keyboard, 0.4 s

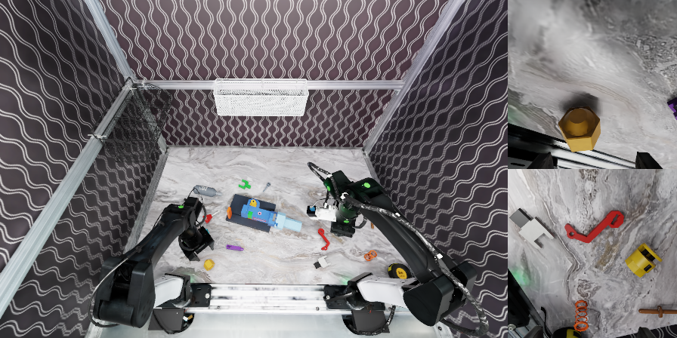R 292 702 297, 11 99 5, 27 -8 96, 58. L -190 819 242, 23 96 -19, 75 -5 66, 55. Camera 890, 0 79 62, 100 0 0

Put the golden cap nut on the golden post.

R> z2 L> x1
